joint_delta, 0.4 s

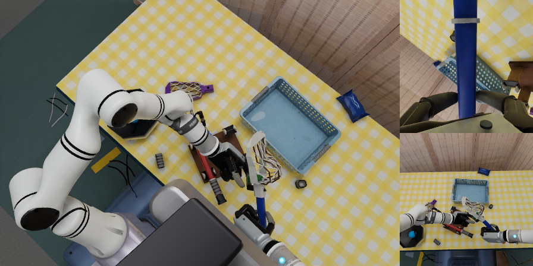R joints 102 -59 -63 -109 -108 77 -68, 316 -158 205, 76 -2 -65, -41 76 -50, 21, tips -10 78 127, -9 123 134, -15 89 80, -33 88 75, -52 93 72. L joints -102 -73 21 -83 114 41 188, 339 -73 229, -38 -90 21, 39 -36 -85, 33, tips -7 73 129, -5 129 137, 5 90 80, 22 91 75, 41 97 72. Camera 210 -18 1110, 17 16 -97, 67 -74 0

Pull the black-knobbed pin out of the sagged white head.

R500500500500500500500479t500500500i500499500r500500500 L523454497577521559472505t500500500i500500500
